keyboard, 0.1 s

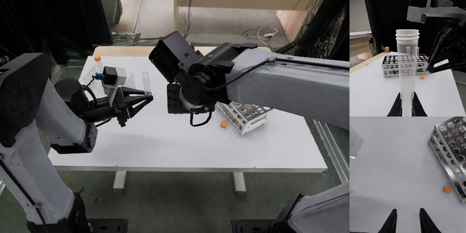R 34 413 346, -4 84 55, 100 1 6, 33. L -69 420 371, 94 0 35, 35 -1 -94, 14. Camera 567, 1 81 59, 100 -1 0

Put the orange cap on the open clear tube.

R> d6 f9 e4 L> x8
